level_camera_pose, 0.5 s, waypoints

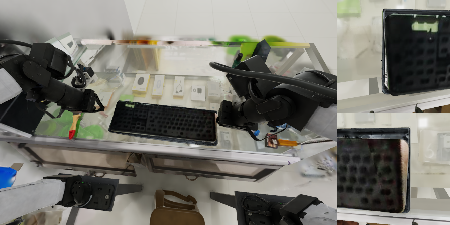R 157 425 186, -14 96 26, 97 18 -15, 31. L -275 424 242, 22 96 19, 97 -19 -13, 31. Camera 550, -4 89 46, 100 5 0
R539606296486596526597518485031 L431606311522596519597481487031

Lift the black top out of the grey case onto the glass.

R540615298485596525597519485030 L433616313522596519597480487030
